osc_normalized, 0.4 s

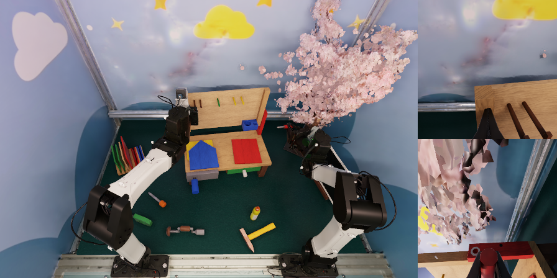R 496 -297 230, 96 27 -7, -7 0 -100, 15. L 484 147 370, 100 -3 -5, -3 -100 1, 0. Camera -124 68 897, 63 -1 -77, -1 -100 1

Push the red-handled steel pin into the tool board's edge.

[0.030, 0.030, 0.002, -0.002, -0.007, 0.002, 1.00, 0.000, 0.000, 0.000, 0.000, 0.000, 0.000, 1.00]
